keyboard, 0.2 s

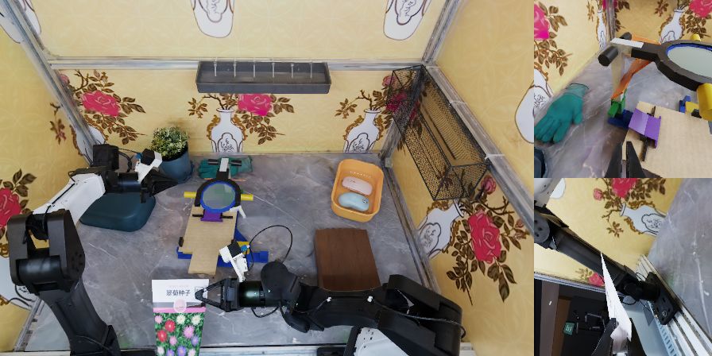R -137 698 242, -100 9 0, 9 94 33, 9. L -267 692 565, 90 33 29, 31 0 -95, 4. Camera 902, 1 76 65, 100 -1 0

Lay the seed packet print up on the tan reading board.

R> d4 f12 w15 k5 e1 l2 x6 L> d11 f28 w2 e3 j1 x4
